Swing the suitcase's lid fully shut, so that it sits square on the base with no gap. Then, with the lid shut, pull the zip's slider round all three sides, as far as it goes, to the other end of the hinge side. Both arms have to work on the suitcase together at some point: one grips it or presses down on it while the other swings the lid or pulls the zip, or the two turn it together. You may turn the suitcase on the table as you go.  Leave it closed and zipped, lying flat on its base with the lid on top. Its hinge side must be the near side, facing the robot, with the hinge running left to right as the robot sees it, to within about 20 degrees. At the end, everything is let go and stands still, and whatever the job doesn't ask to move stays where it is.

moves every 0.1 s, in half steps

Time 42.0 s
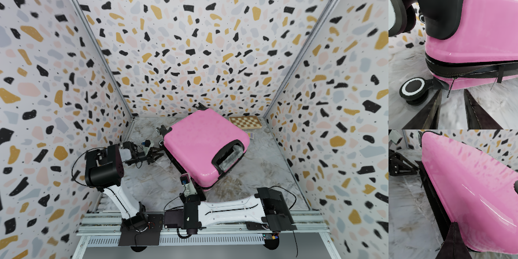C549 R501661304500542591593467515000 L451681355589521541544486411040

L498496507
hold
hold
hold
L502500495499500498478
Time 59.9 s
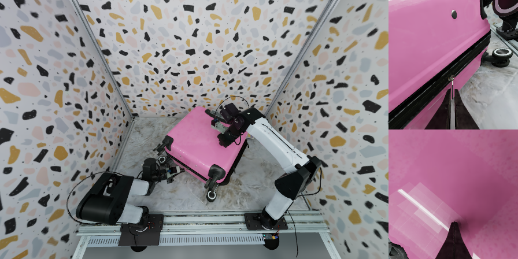C549 R538645346476596515576509564000 L486680324592523532525528408006

R503586471467498481500 L426514551480464487495
R505586470467498481500 L423512554494464491495
R505586470467498481500 L418510558510462498495
R503586471467498481500 L432510551513468501495
R503586471467498481500 L431508553528470510495
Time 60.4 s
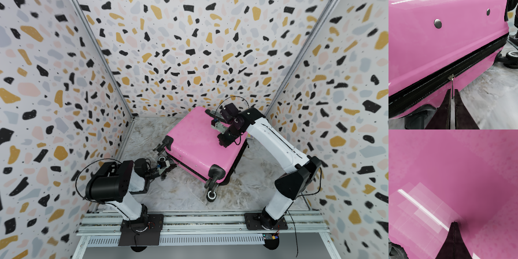C549 R538645346476596515576509564000 L475680331589515543539521411006

R503586471467498481500 L430506556539472517495
R505586470467498481500 L413506567543476515495
R505586470467498481500 L402504573545480515495
R505586470467498481500 L419504562536484514494
R503586471467498481500 L423504556521486509494
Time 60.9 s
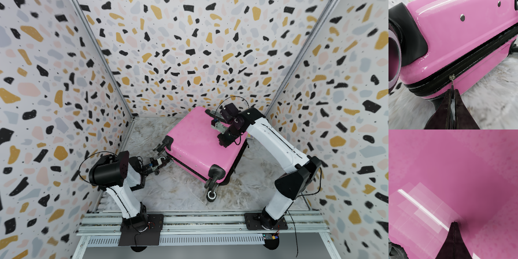C549 R538645346476596515576509564000 L463680339588506547543535417006

R505586470467498481500 L426504553506488504494
R505586470467498481500 L424504563495488493494
R503586471467498481500 L428504567486490486494
R503586471467498481500 L446502571480494482494
R505586470467498481500 L457502575471492481494
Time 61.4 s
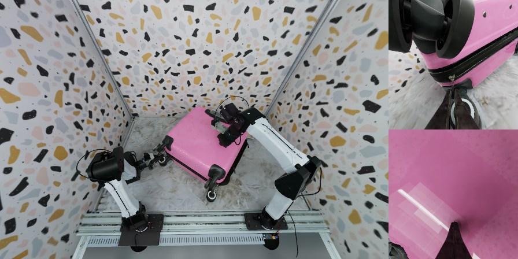C549 R538645346476596515576509564000 L453680348589501545543531415006

R505586470467498481500 L472502565460492479494
R505586470467498481500 L483502556450490477494
R503586471467498481500 L491502542441492476495
R503586471467498481500 L494504539436492474494
R503586471467498481500 L497504540434490475495
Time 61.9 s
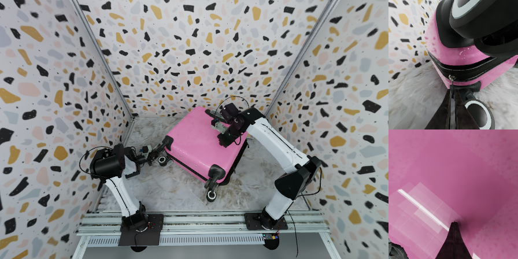C549 R538645346476596515576509564000 L451680355590500544544508410006

R505586470467498481500 L500504539432488475495
R505586470467498481500 L507504545441488481495
R503586471467498481500 L513506549450486488495
R503586471467498481500 L515506550460486492495
R505586470467498481500 L512506541468488495495
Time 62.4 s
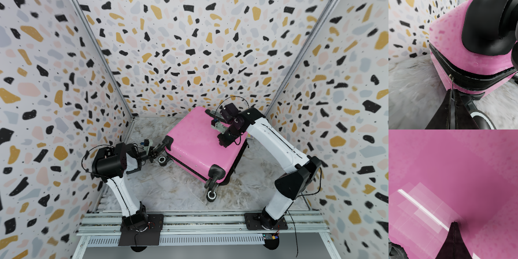C549 R538645346476596515576509564000 L453680360590503544544484412005

R503586471467498481500 L511506534476490499495
R505586470467498481500 L512506530480492499495
R505586470467498481500 L512508530483492500495
R505586470467498481500 L512508530486492501495
R503586471467498481500 L514508531487494501495
